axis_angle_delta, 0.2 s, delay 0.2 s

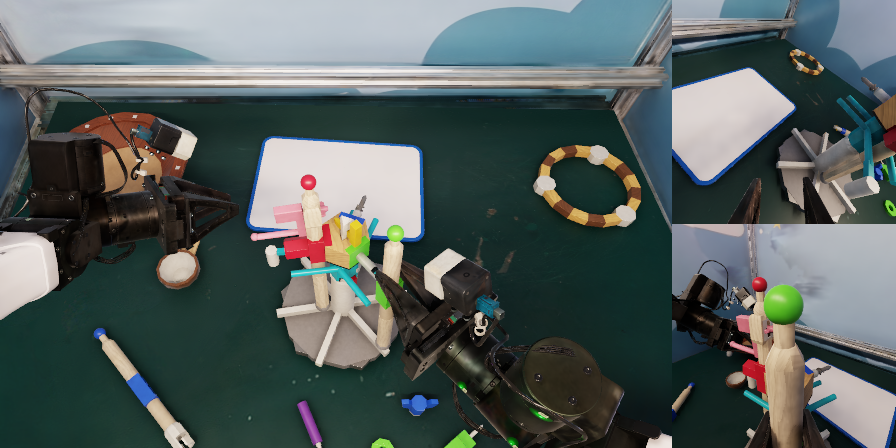R 239 -57 242, 79 62 0, 62 -79 2, 18. L 380 150 171, 39 -85 -34, -77 -51 40, 32. Camera 4 10 703, 54 -1 -84, -1 -100 1

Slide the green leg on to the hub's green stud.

right position: 0.0 -0.2 0.3; rotation: 0.83 -0.56 -0.01 1.9; gripper: 0.0
left position: 0.0 0.0 0.0; rotation: -0.56 0.80 -0.20 0.1; gripper: 3.2
